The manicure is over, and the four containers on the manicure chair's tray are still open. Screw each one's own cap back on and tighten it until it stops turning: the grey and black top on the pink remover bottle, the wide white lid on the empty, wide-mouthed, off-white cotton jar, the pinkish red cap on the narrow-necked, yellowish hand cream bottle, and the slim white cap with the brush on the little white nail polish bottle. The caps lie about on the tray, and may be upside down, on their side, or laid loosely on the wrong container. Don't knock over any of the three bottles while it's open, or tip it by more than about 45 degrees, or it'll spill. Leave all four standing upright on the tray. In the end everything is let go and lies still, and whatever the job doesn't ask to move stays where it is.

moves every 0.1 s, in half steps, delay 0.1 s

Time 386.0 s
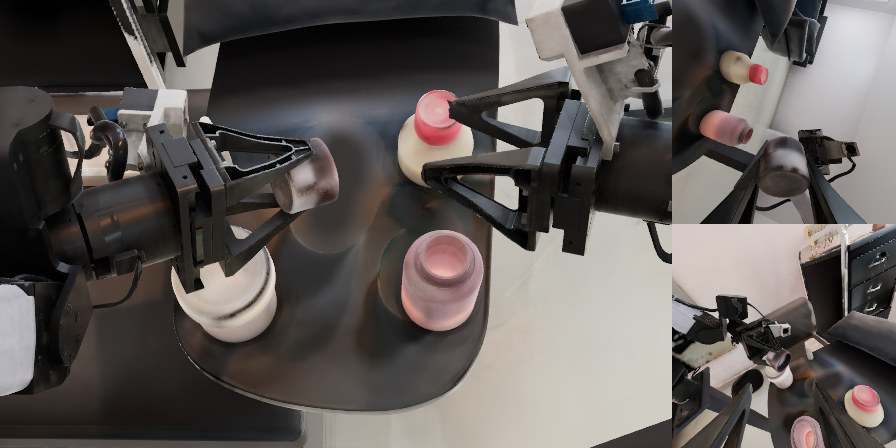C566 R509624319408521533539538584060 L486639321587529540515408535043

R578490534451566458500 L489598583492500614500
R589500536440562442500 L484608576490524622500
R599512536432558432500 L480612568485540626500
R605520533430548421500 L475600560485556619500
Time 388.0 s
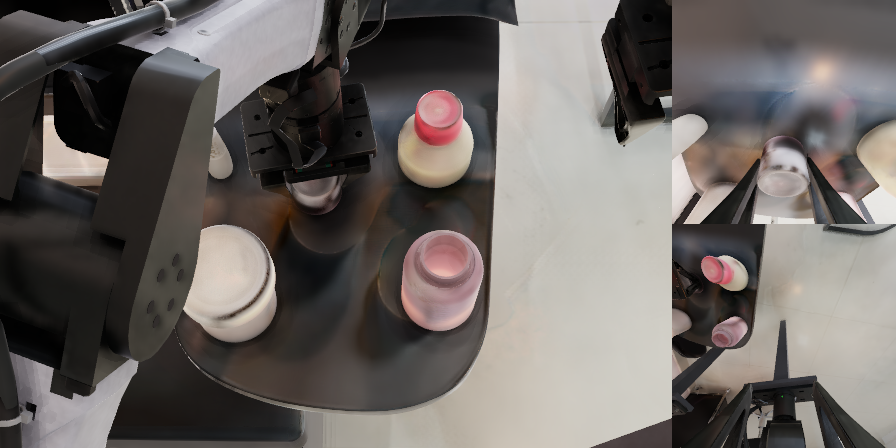C566 R545628322500600498599500515060 L484677339501600498598499518043

L498508496
L498506496
L498506496
L497506498
L498506496499500502516
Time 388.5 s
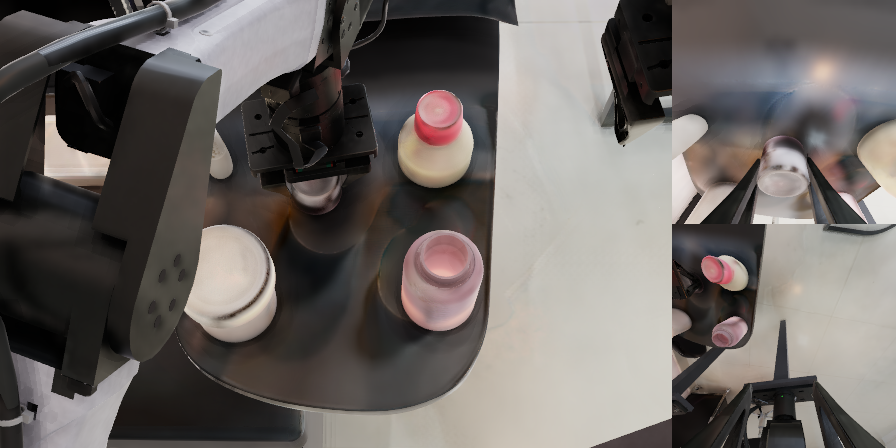C566 R545628322500600498599500515060 L484677339500600498599500517043

L498506496499500502516
L499502497498500499509
L505488503
L505488503
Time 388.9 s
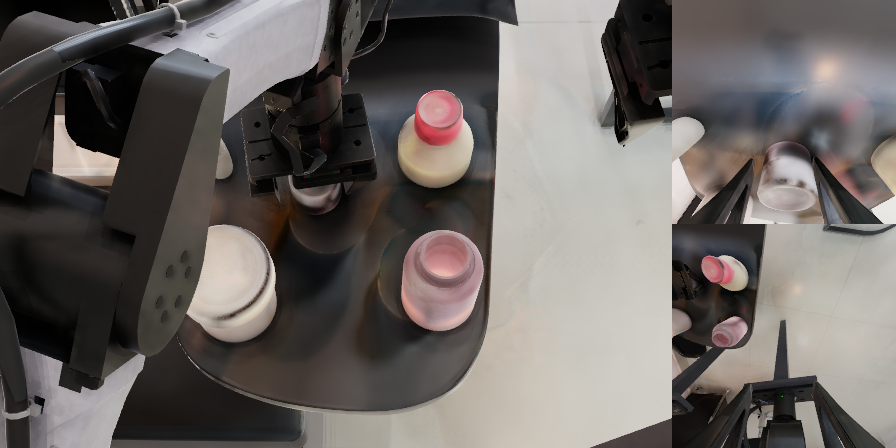C566 R545628322500600498599500515060 L483680338498600497598502517058

L505488503
L508460510505500496500
L511432519509500494500
L512400522510500495500
L512376522512500493500
L500348514505490484500
L487334506498480475500
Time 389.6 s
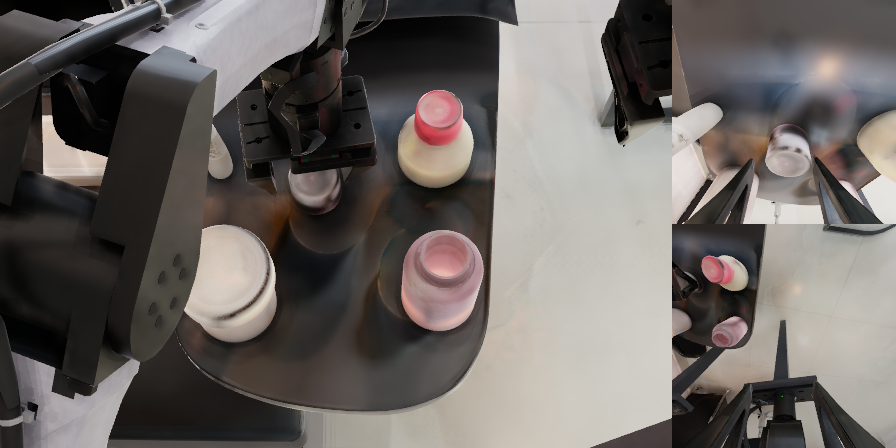C566 R545628322500600498599500515060 L483671337497600494598504517058

L461374472475454458500
L431420448456428443500
L424448441449410431500
L435458439448402426500
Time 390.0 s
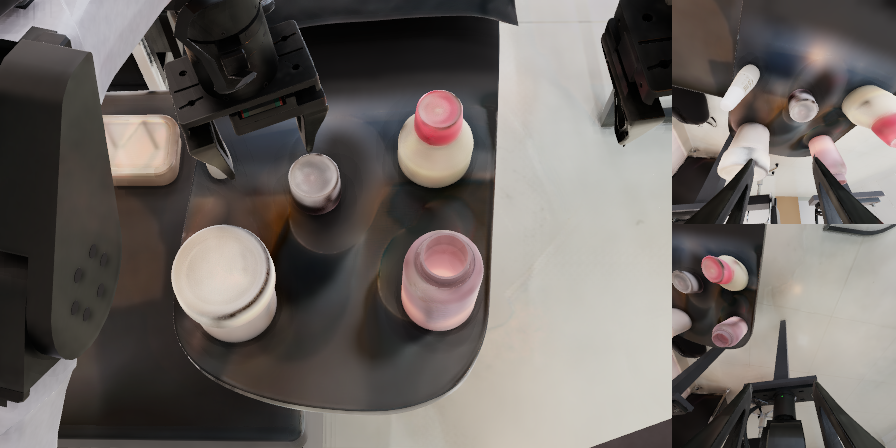C566 R545628322500600498599500515060 L471656331522595477589490545058

L454452446456400421500
L461440453460398419500
L460436462465396418500
L456438472471394417500
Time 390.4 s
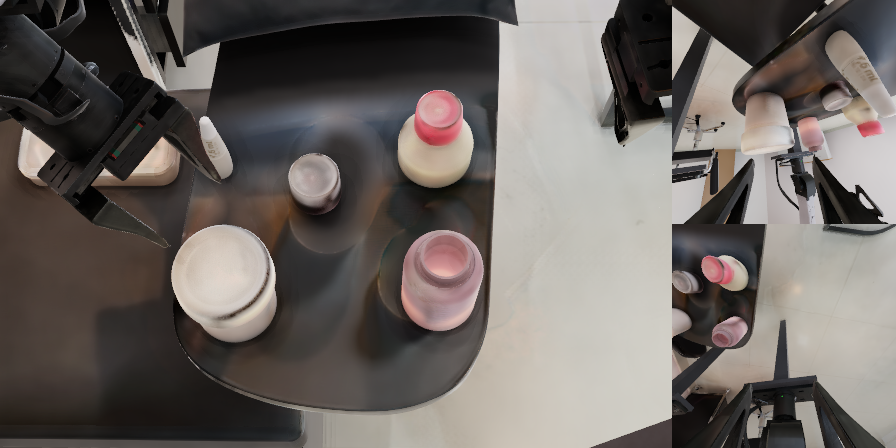C566 R545628322500600498599500515060 L460654321561576476554483583058

L453442474475394417500
L450442477478394416500
L452454483479402422500
L453468488481410426500
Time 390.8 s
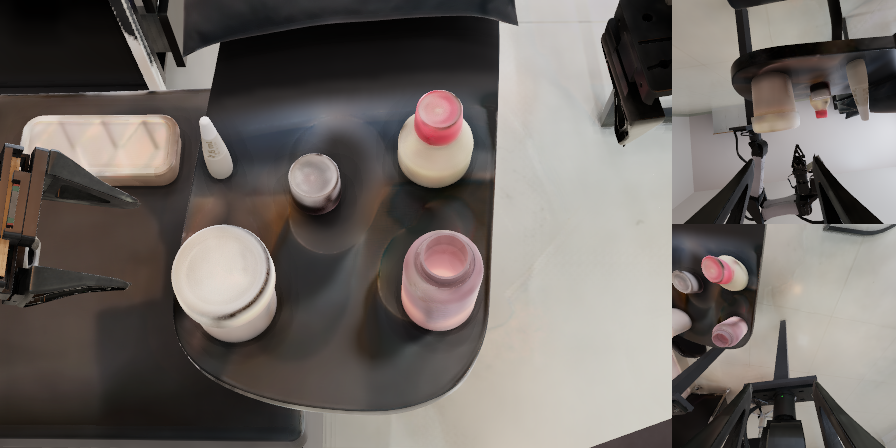C566 R545628322500600498599500515060 L451652313589545509496488599058

L462480499490430441500
L468488505496446455500
L480488509497466467500
L490488505495480475500
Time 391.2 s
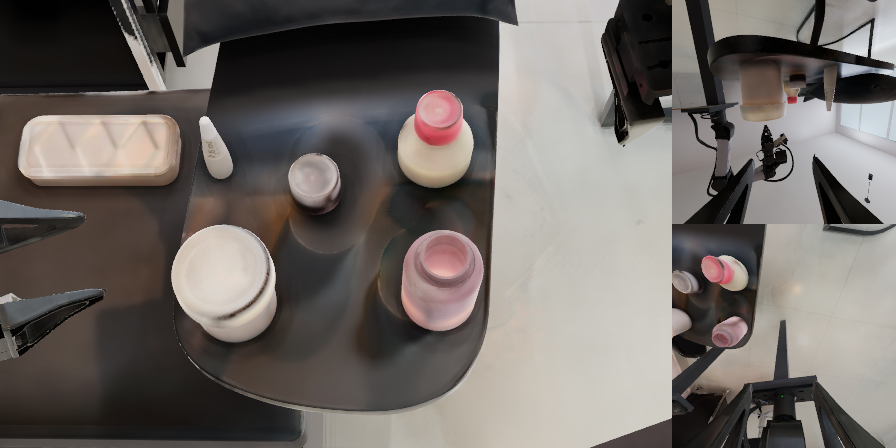C566 R545628322500600498599500515060 L445652312589525538462495592058

L495490504495486482500
L496490502497490486500
L497492501498490489500
L496492499497492491500
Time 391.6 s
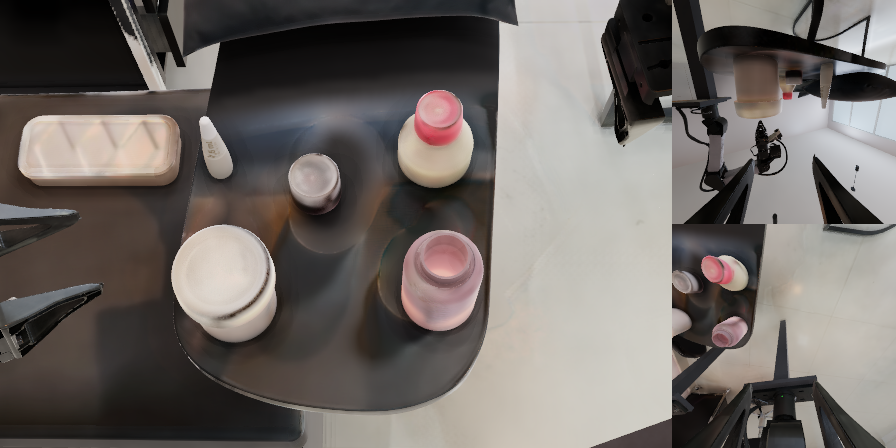C566 R545628322500600498599500515060 L444651313589520542458498591058

L497494498497492491500
L497496501497496493500
L501498498496498495500
hold
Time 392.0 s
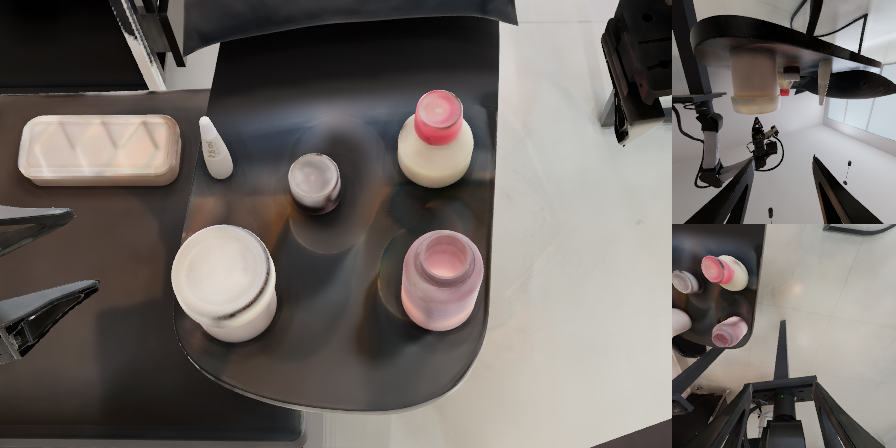C566 R545628322500600498599500515060 L444650313588517544455501589058

hold
hold
R487516491498502499520
R472530484496504499520
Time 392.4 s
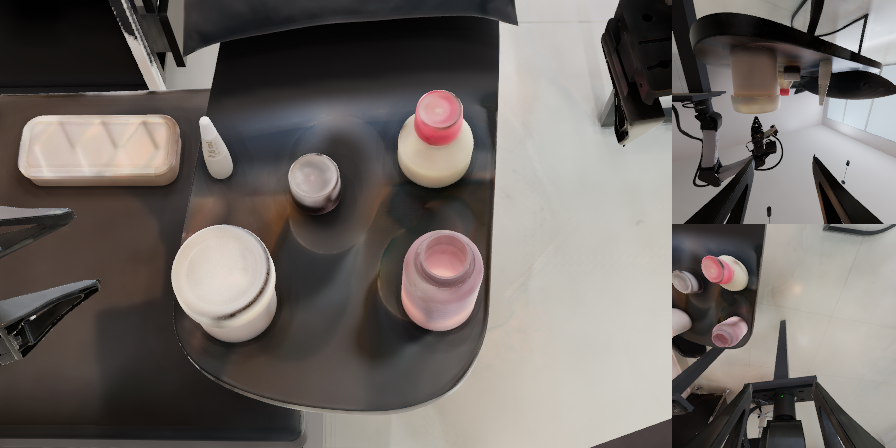C566 R545628322500600498599500516065 L444650313588517544455501589058

R450550474492508497509
R434562474492514497500
R413574469495522497500
R399580465495530497500
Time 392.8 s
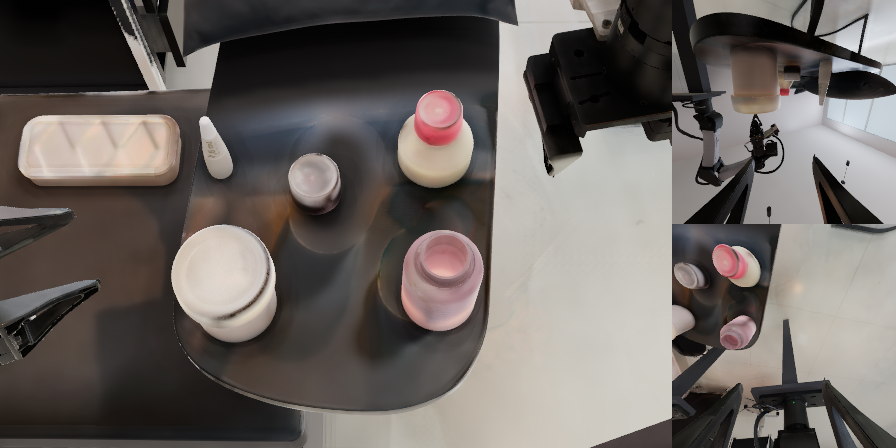C566 R535634320501600497599500517079 L444650313588517544455501589058

R397578464496538495500
R403574466498542496500
R420558472498544499500
R436544477500540500500
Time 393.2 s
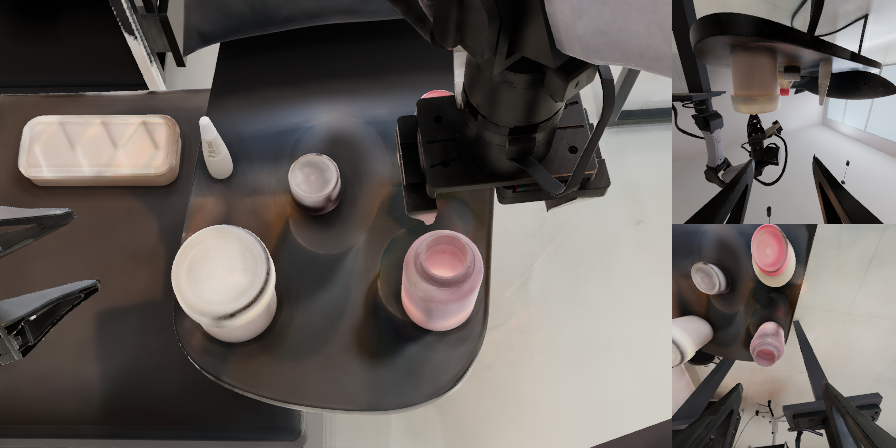C566 R516646316501600498600499508079 L444650313588517544455501589058

R467528485500532500500
R489518491500522500500
R503510495498514499500
R506510494498508499500
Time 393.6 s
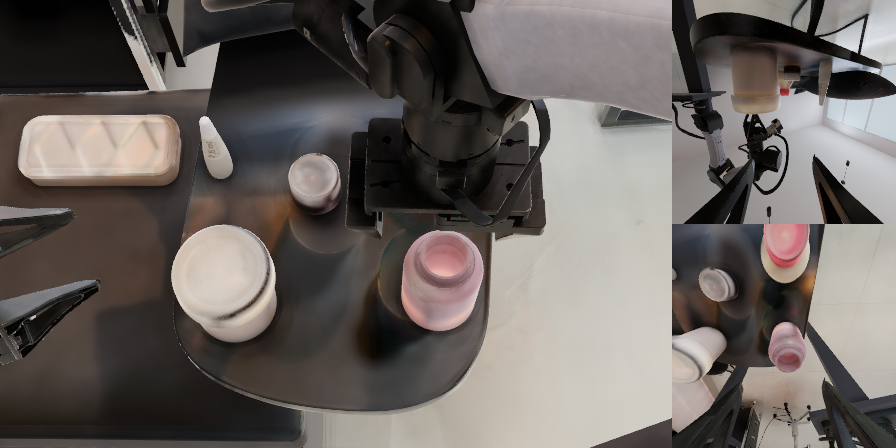C566 R509649314500600499600500494079 L444650313588517544455501589058

R506510494
R506510494
R506508494
R503506495
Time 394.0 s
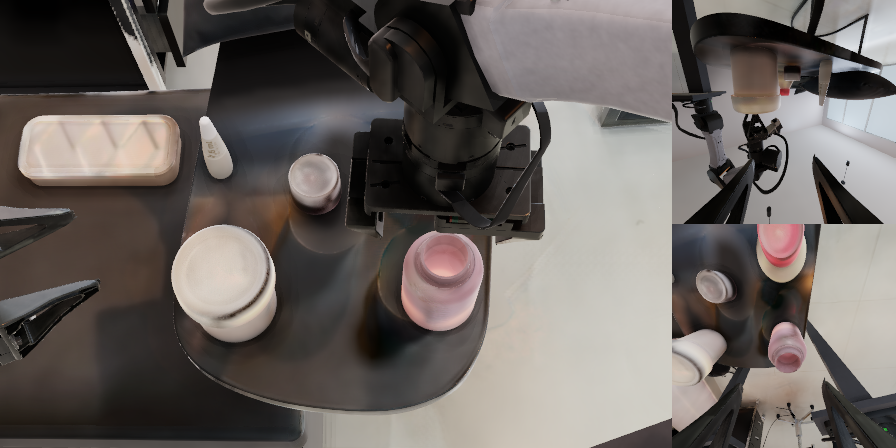C566 R510650313501600498600499492079 L444650313588517544455501589058

R501504498
hold
hold
hold
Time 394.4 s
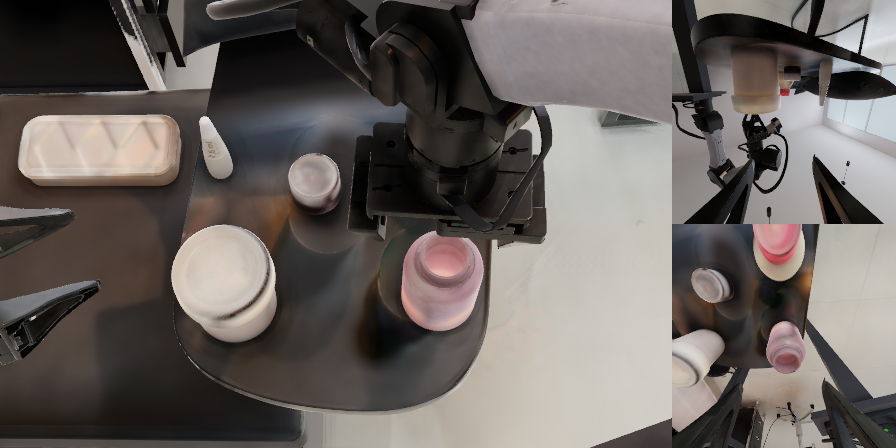C566 R510650313501600498600499492079 L444650312588517544455501589058

R510524492497500498500
R519546486494500494500
R519562486493500493500
R513564494496500495500
R507558500
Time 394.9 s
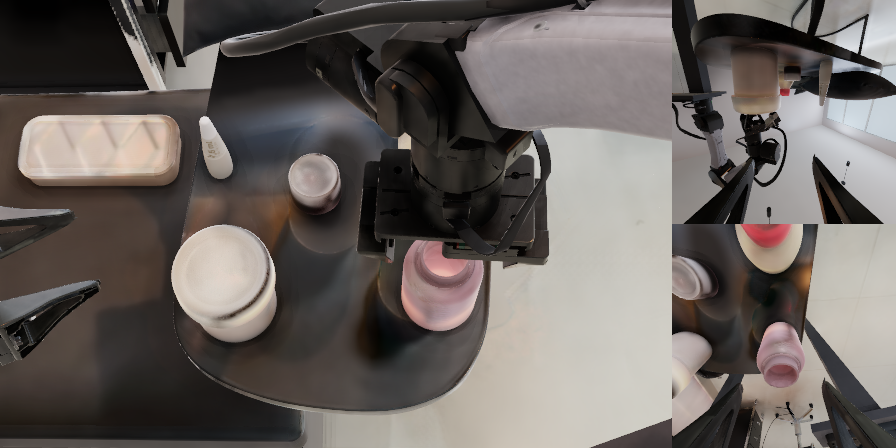C566 R511658312503600497600497492079 L444650312588517544455501589058

R504550501500500500500
R504540501
R504532501
R502514504500498500500
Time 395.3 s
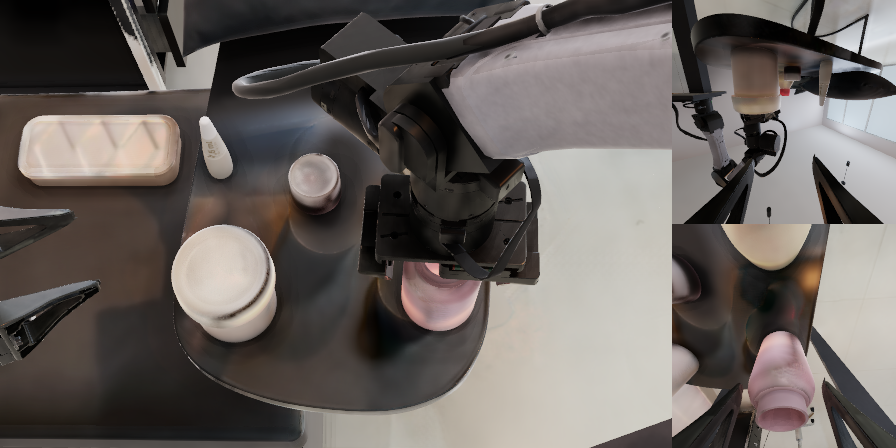C566 R511666312502600497600498492079 L444650312588517544455501589058

R496498509503498502500
R496492509
R496492509
R496492509
R496492509
R496492509
R496492509
R496492509
R497494508
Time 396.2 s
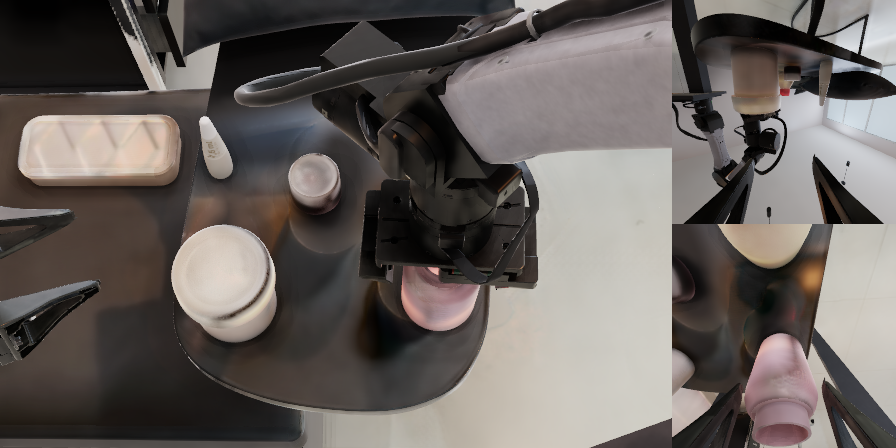C566 R511668312502600497600498492079 L444650312588517544455501589058

R496494507
R496494507
R496494507
R497494505
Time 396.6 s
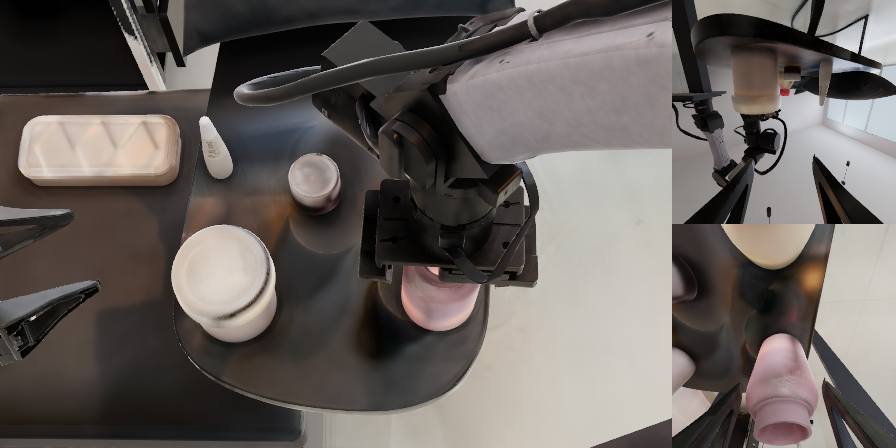C566 R511667312502600498600498493079 L444650312588517544455501589058

R497496505
R499498504
hold
hold
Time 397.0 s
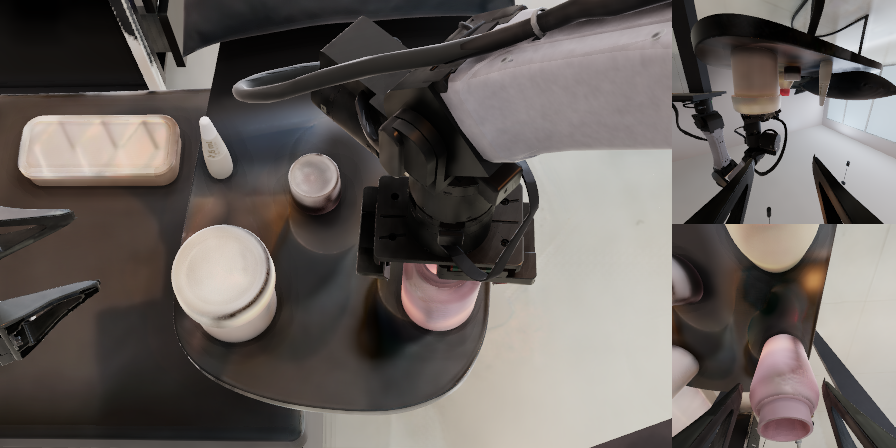C566 R511667312501600498600499493079 L444650312588517544455501589058

hold
R502500501500502500495
R502500501500502500495
R502500501500502500494
R500500500500500500494
R500500500500500500494
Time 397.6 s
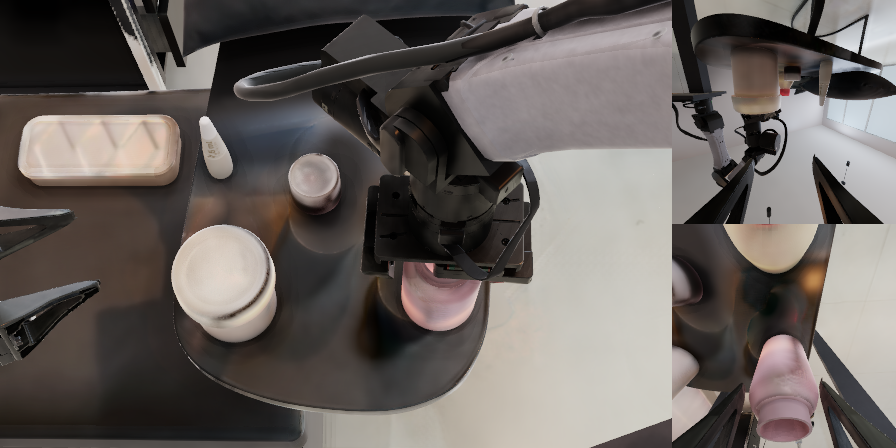C566 R511667313501600498600499493072 L444650312588517544455501589058

R500500500500500500494
R500500500500500500494
R500500500500500500494
R500500500500500500494
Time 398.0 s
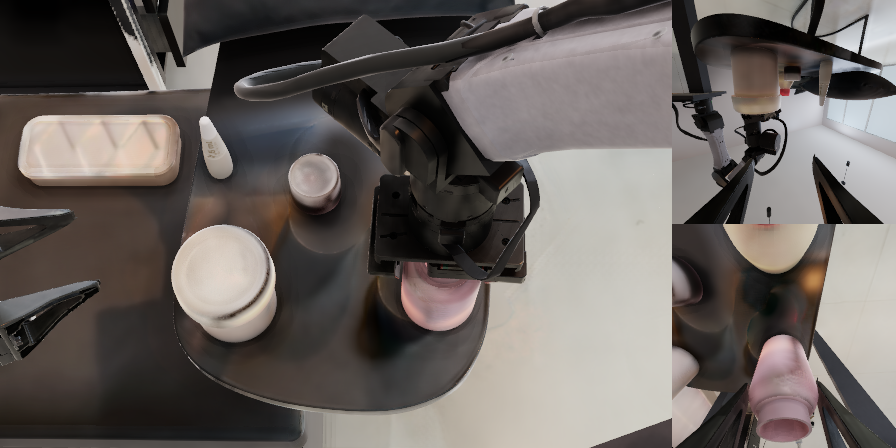C566 R511667313501600498600499493064 L444650312588517544455501589058

R498500499500500500494
R500500500500500500495
R500500500500500500495
R493474507502500504507
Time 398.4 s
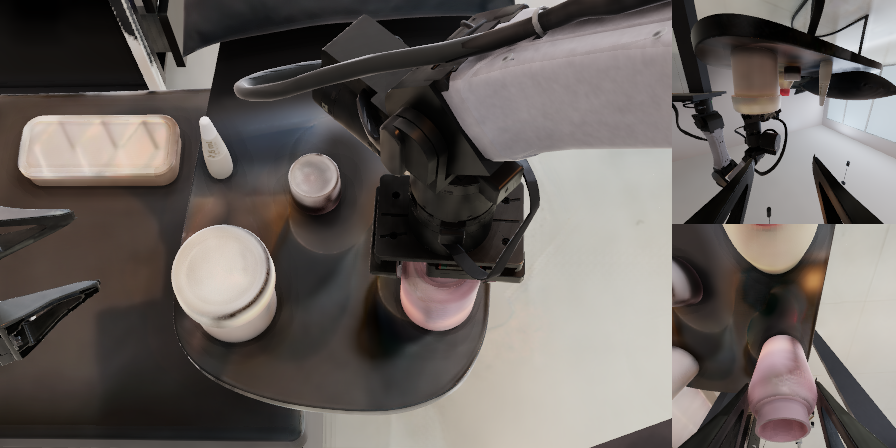C566 R511667313501600498600499493062 L444650312588517544455501589058

R486448515506500506500
R484420513506500506500
R490408508504500505500
R483402501500496500500
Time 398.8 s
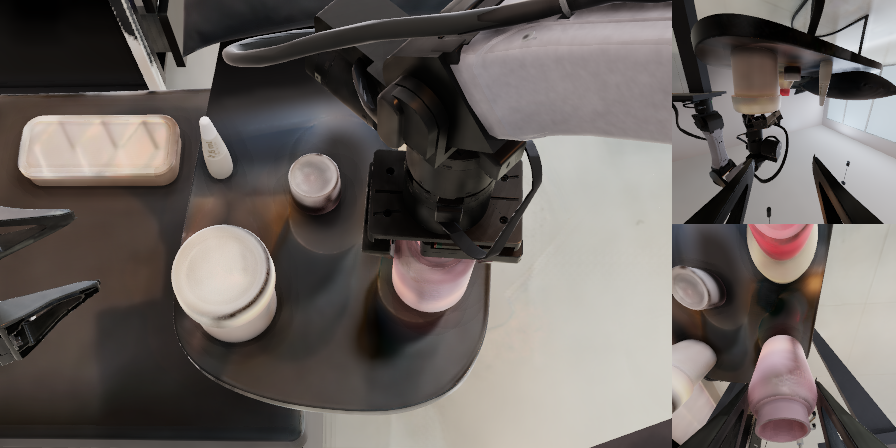C566 R509658314499600500600501493062 L444650312588517544455501589058

R468398498497492498500
R421424496497480498500
R383452488497470498500
R360480480496468495500
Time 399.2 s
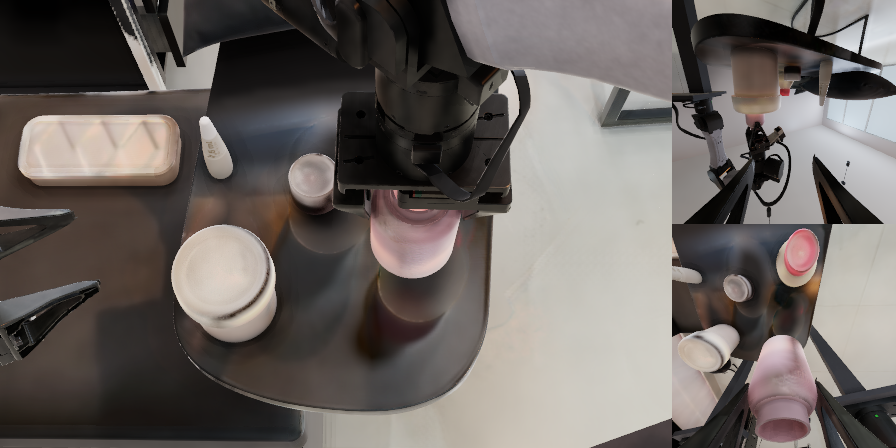C566 R502641315499600501600501500062 L444650312588517544455501589058

R358490477494470494500
R356490480498476496500
R356490483498480499500
R379506481498484496500
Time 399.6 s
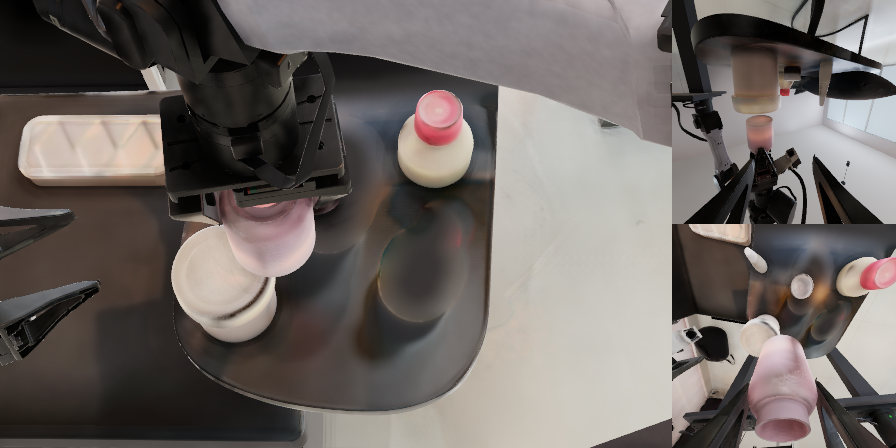C566 R473636313498600500598502519062 L444650312588517544455501589058

R399522479495488492500
R435540482495494492500
R458552484497496493500
R484542485497498493500
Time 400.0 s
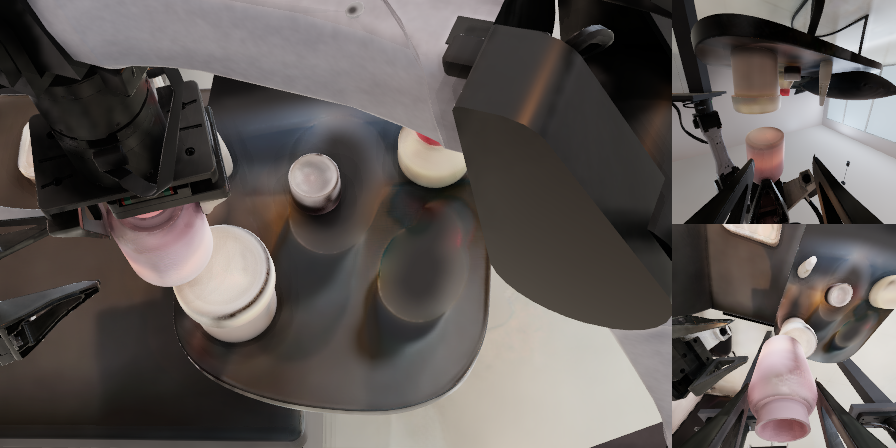C566 R461637312499600500597501525062 L444650312588517544455501589058

R489530488497500493500
R496522488497500493500
R495522490497500493500
R498522489497500493500
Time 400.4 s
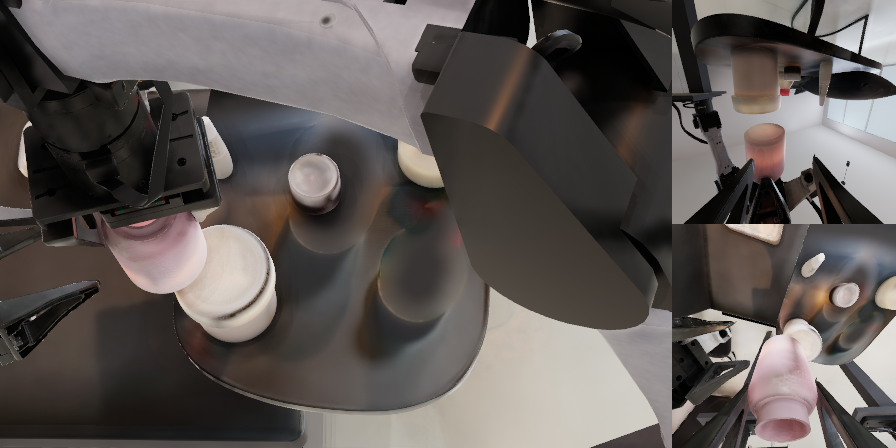C566 R460639312499600500597501525062 L444650312588517544455501589058

R498522489497500493500
R499518490497500493500
R500510493
hold
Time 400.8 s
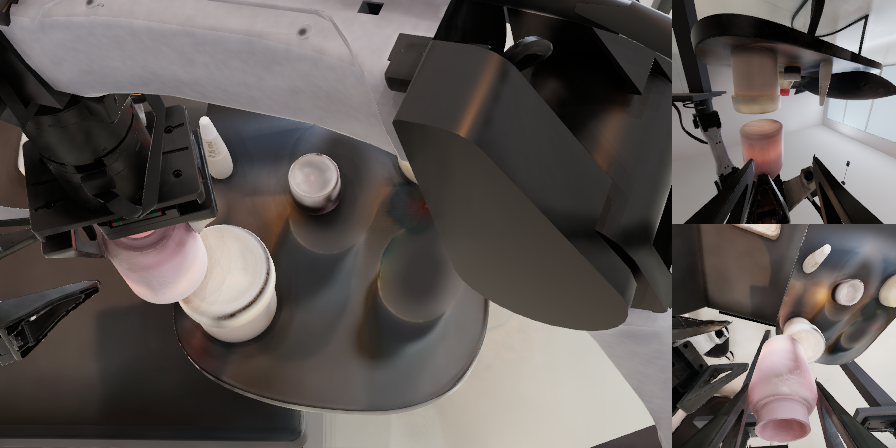C566 R459642311501600499597499525062 L444650312588517544455501589058

hold
hold
hold
hold
L500500500500500500534
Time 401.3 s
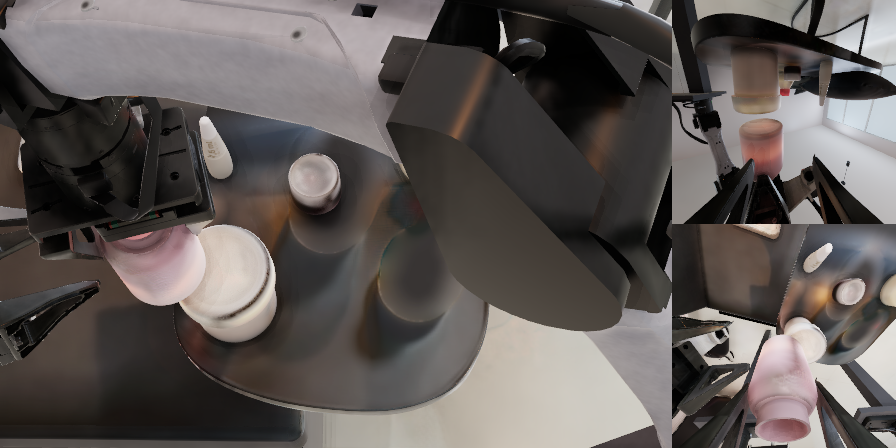C566 R459642310501600499597499525062 L444650312588517544455501589058

L500500500500500500534
L500500500500500500516
hold
hold
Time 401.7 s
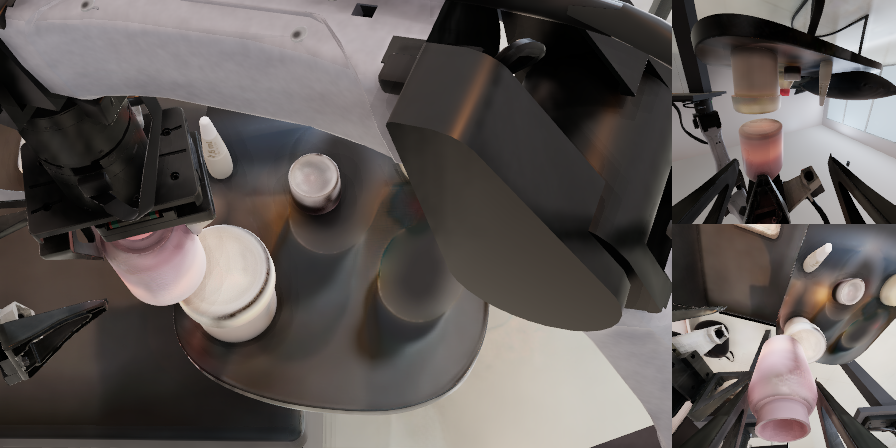C566 R459642310502600499597499525062 L444650312588517544455501589090

hold
L515498491500504500500
L533494483500508500500
L551496483502514501500
L565496492505522503500
L564494508507526504500
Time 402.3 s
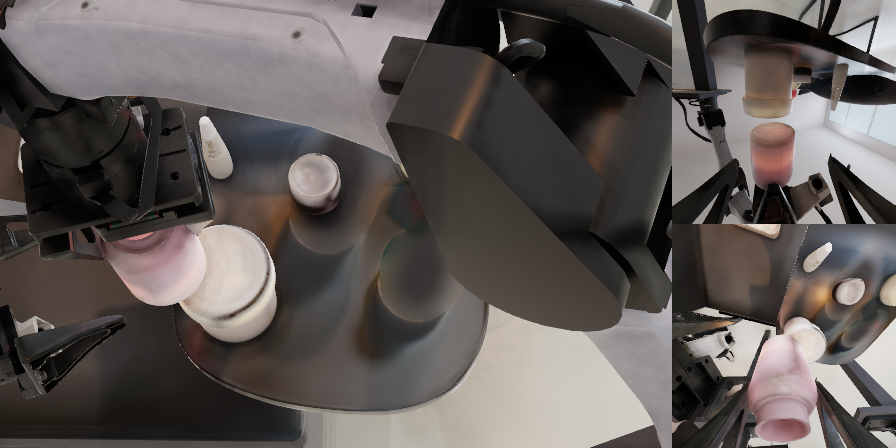C566 R459642310502600499597499525062 L449651310590517539459505591090

L559494519507526504500
L545494522507522504500
L536496518505518503500
L521496509503510502500
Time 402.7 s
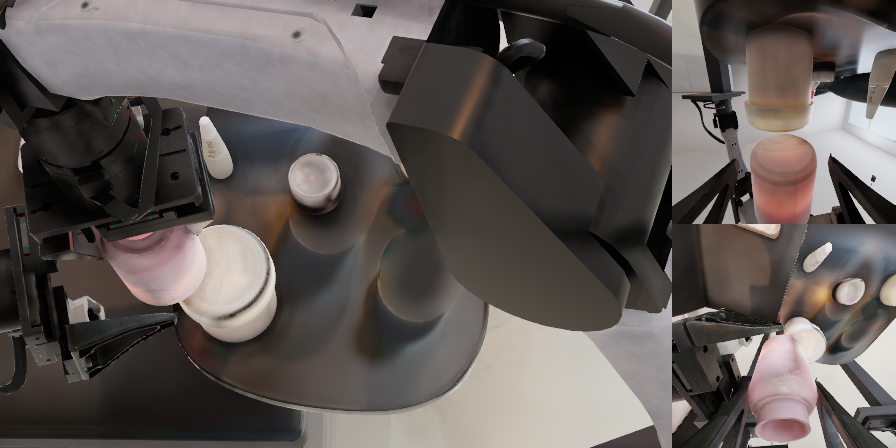C566 R459642310502600499597499525062 L459651311595517527473502596090

L509498504
L502498504
L502498504
L502498504
L502498504
L502498504
L502498504
L501498503
L499498504
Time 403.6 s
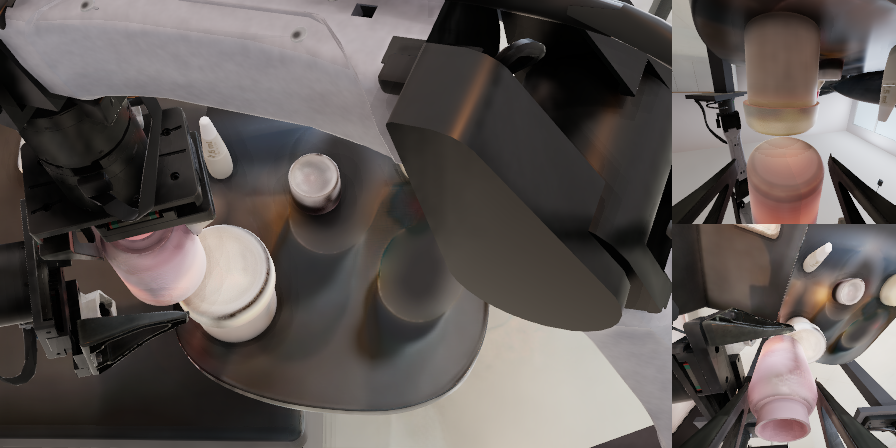C566 R459642310502600499597499525062 L461650311596517524475502597090

L499498504
L499498504
L498498503
L498498503
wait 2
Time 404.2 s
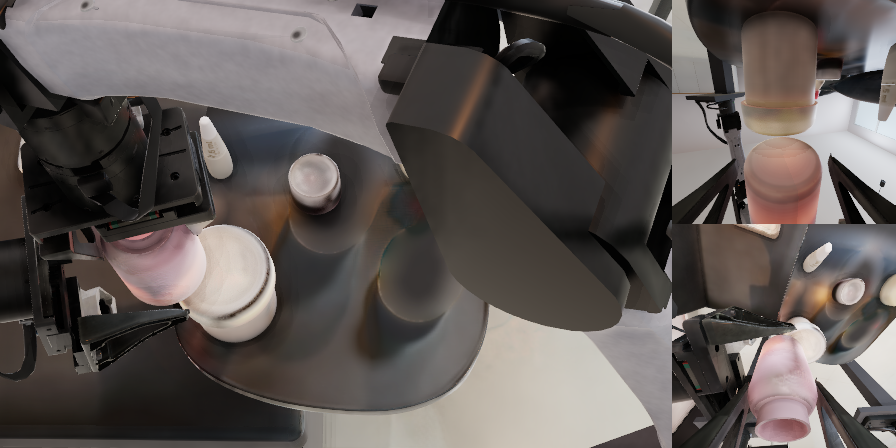C566 R459642310502600499597499525062 L461650311596518524476501597090

hold
L500500500500500500460
L500500500500500500460
L500500500500500500460
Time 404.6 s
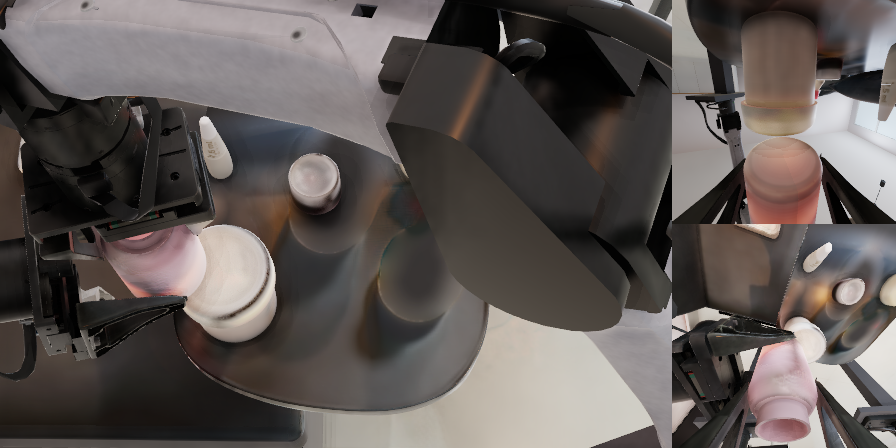C566 R459642310502600499597499525062 L461650311596518524476501597066

L500500500500500500460
L500500500500500500460
L500500500500500500460
hold
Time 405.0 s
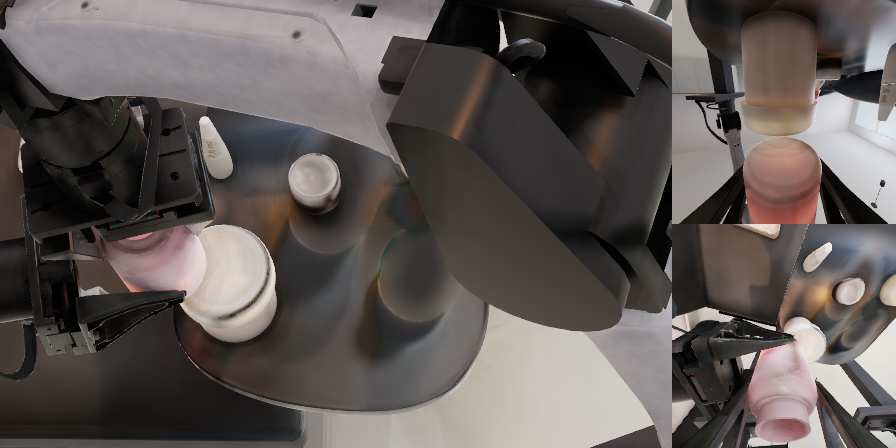C566 R459642310502600499597499525062 L461650311596518524476501597062

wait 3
R500500500500500500514
R500500500500500500513
R500502500500500500507
hold
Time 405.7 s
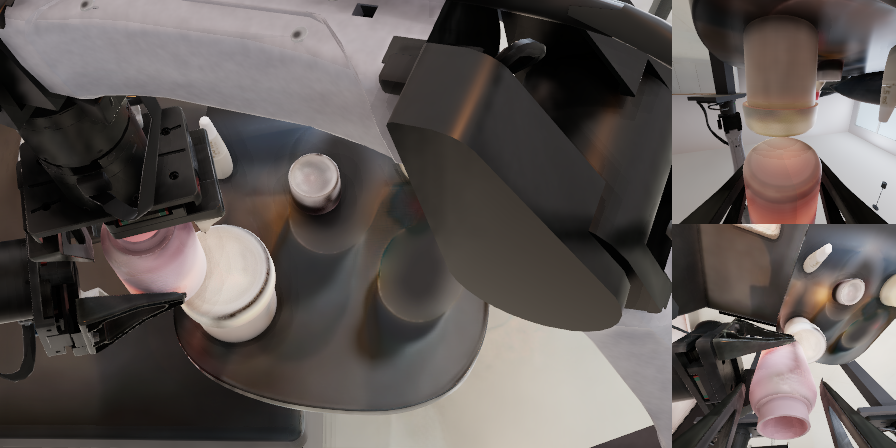C566 R459642310501600499597499525074 L461651311596518523476501597062

L499496502
hold
R496484502501500503500 L499498502
R492466505 L501498503
R491434506501498506500
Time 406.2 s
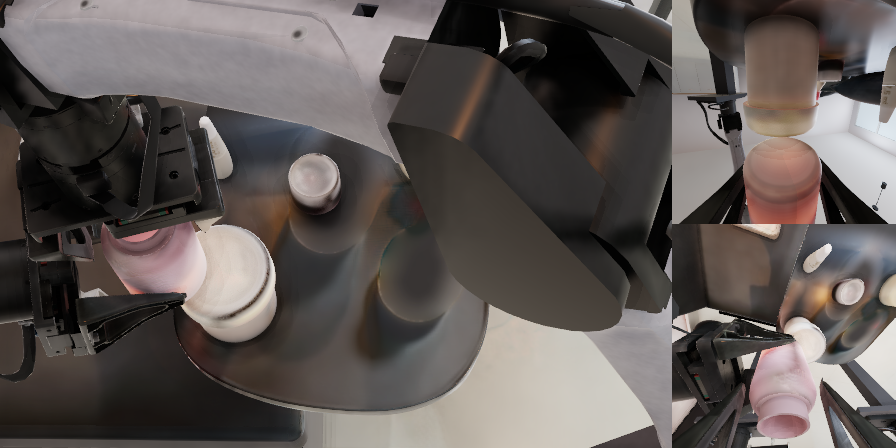C566 R459640310502600499597499525074 L461651311596518523476502597062

R491416506503498507500
R521418526502486504500
R546424547501474503500
R582468575499456497500
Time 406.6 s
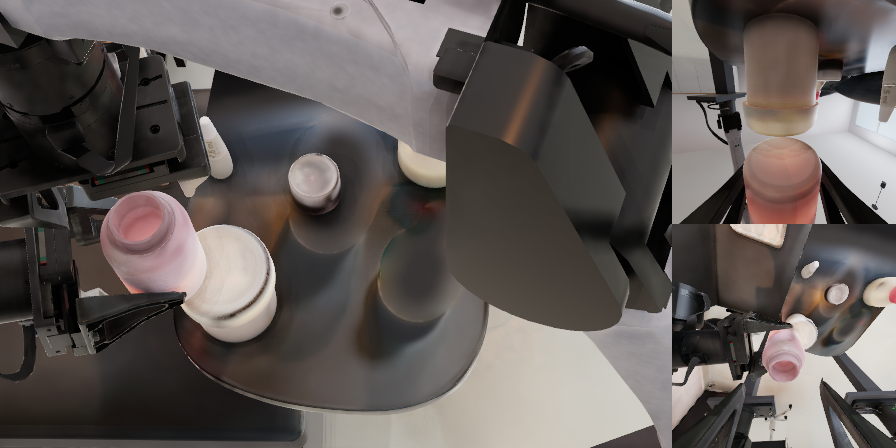C566 R460628311501600499596500528074 L461651311596518523476502597062

R603496598497446498500
R609508607498436499500
R599510612502428504500
R582546587501434506500
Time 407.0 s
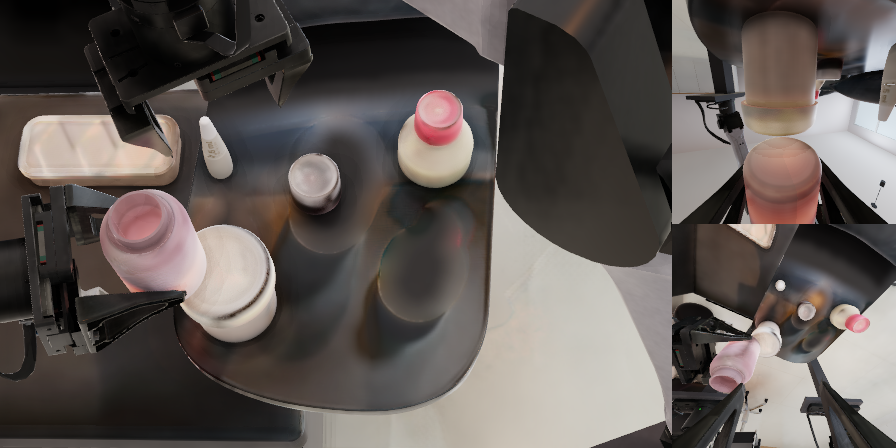C566 R475629327504600497588498547074 L461650311596518524476501597062

R575582561498440503500
R553618525494458498500
R530634505493472496500
R514624497496484499500
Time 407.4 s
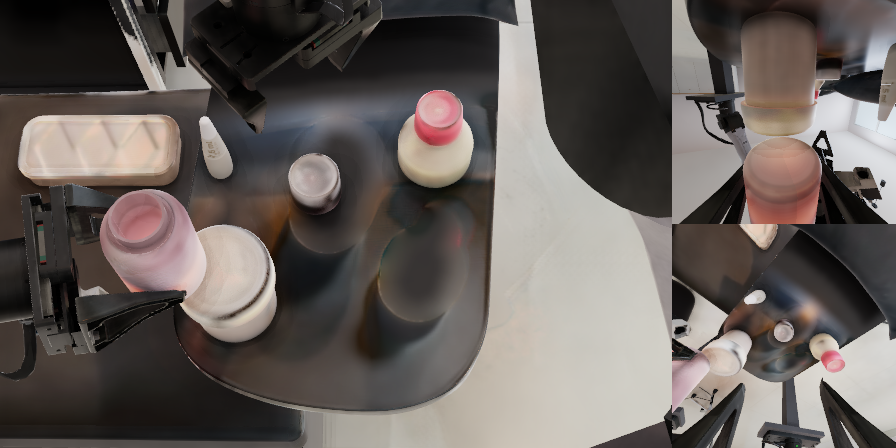C566 R484644339502600499574499567074 L461650311596518524476501597062

R510620495495492497500
R514600493495496497500
R513580494497498498500
R513548494
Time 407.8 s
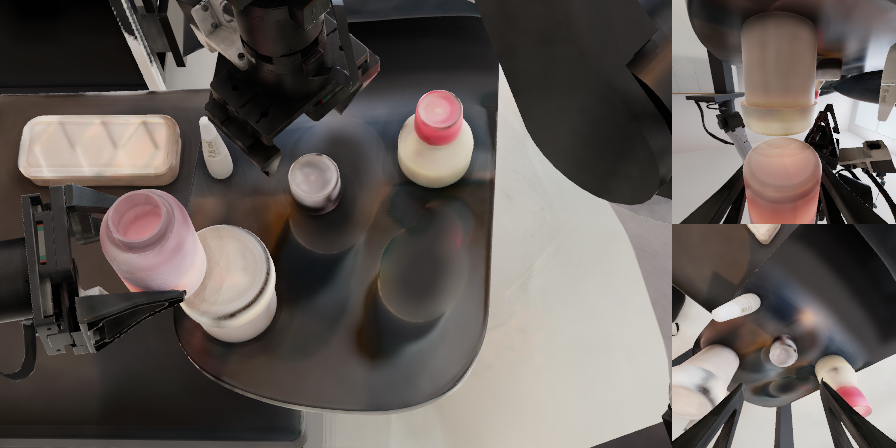C566 R484661339501600500571499571074 L461650311596518524476501597062

R513528494
R512518493
R512518493
R510516495
R512518496
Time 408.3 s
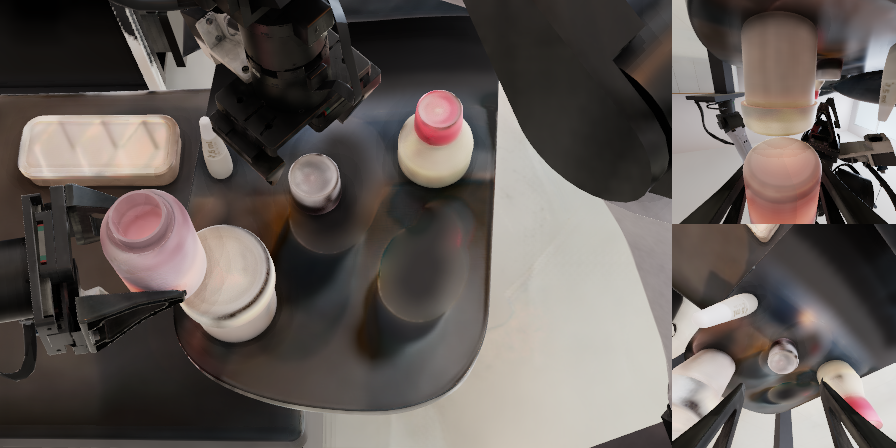C566 R484663339501600500571499571074 L461650311596518524476501597062

R510514495
R508510495
R504504501
hold
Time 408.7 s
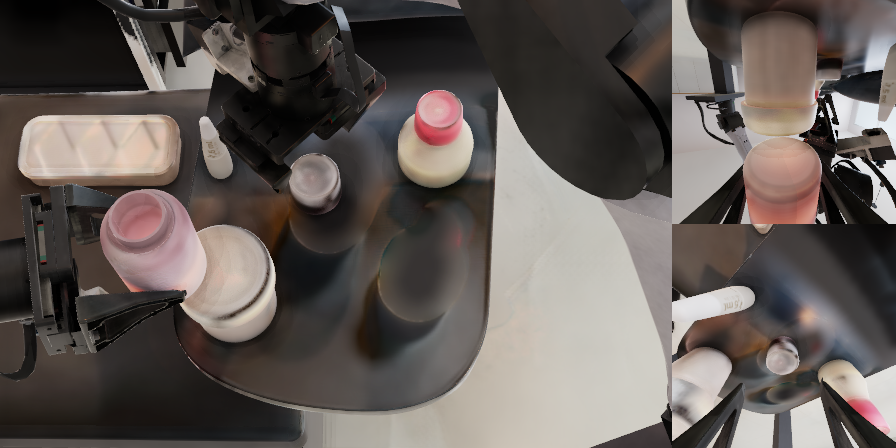C566 R485665338502600499570499571074 L461650311596518524476501597062

hold
hold
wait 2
R504528493497500498495
R509554487493500496495
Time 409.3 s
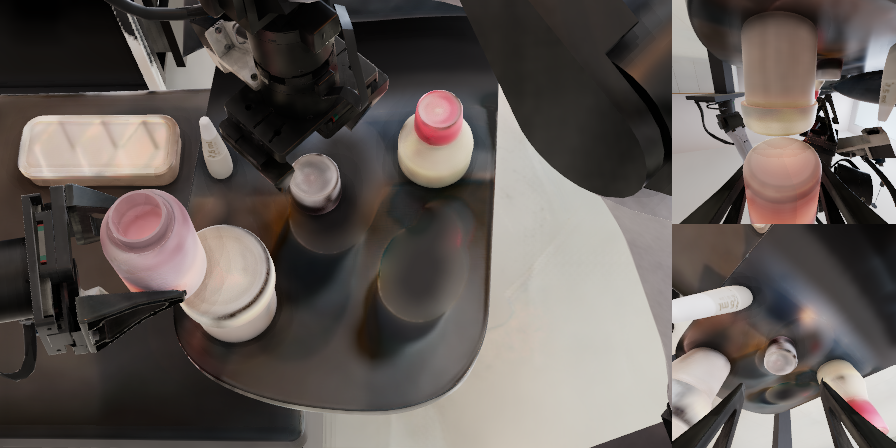C566 R485665339502600499570499571073 L461650311596518524476501597061

R511568483492500495494
R510566485493500496495
R502546494
R498532496499500502500
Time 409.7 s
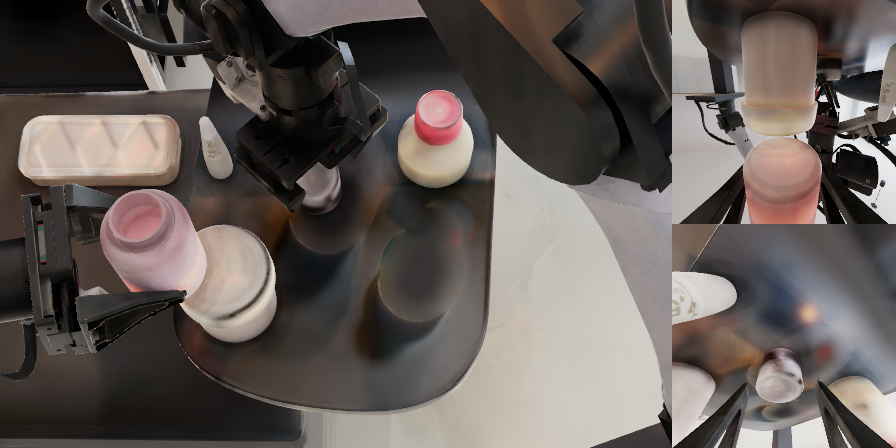C566 R486676338504600497570499571066 L461650311596518524476501597061

R493510503502500504500
R490494505502500504500
R491490503
R493490503
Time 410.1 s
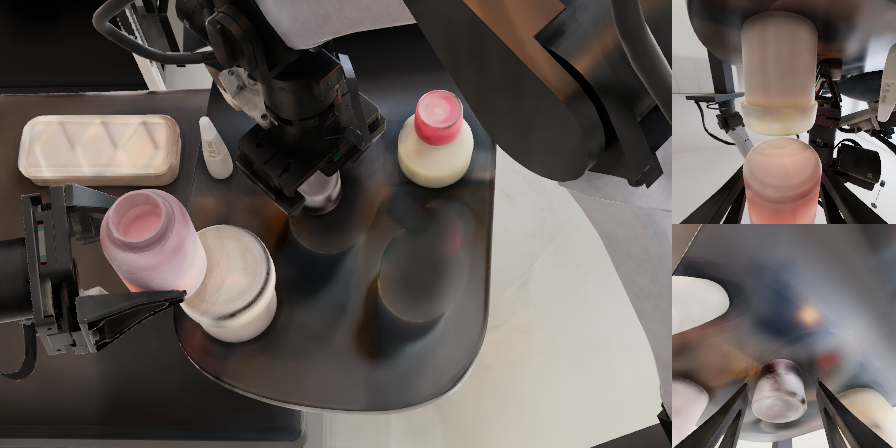C566 R486679338503600498570499571066 L461650311596518524476501597061

R493490503
R493490503
R493490503
R493490503
R493490503
R493490503
R493490503
R492490505
R492490505
R493492503
R496494502
R497494501
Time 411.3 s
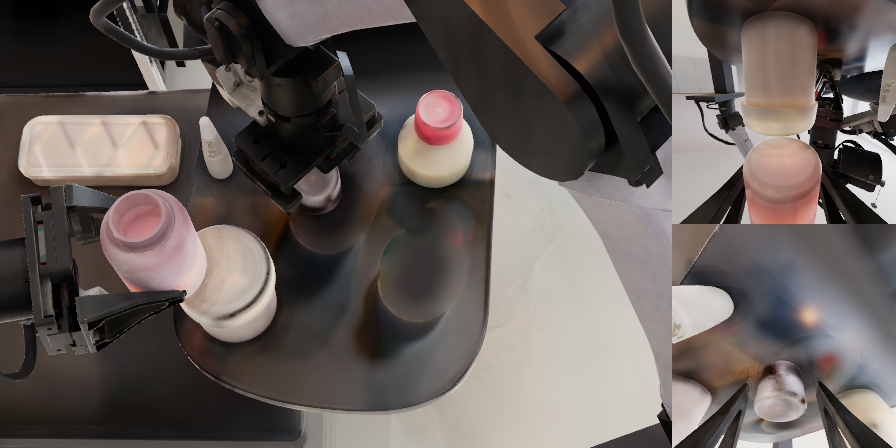C566 R485678339502600498570500571066 L461650311596518524476501597061

R497494501
R497494501
R497494501
R499494502
R499496502
R499496502
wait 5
R501500498500500500495
R500500500500500500495
